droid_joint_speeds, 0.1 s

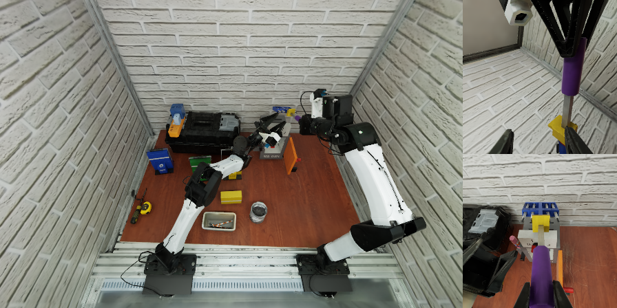R joints 16 89 113 -56 7 10, 412 -208 415, 83 13 -54, 9 -99 -9, 20. L joints -37 140 109 73 24 43, 467 -131 375, 30 -73 61, -22 -68 -70, 46. Camera -117 68 885, 62 0 -78, 0 -100 1

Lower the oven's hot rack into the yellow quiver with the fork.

[0.01, 0.21, 0.22, -0.10, -0.05, -0.01, 1.00, 0.00, 0.00, -0.01, 0.00, -0.01, -0.01, 0.50]
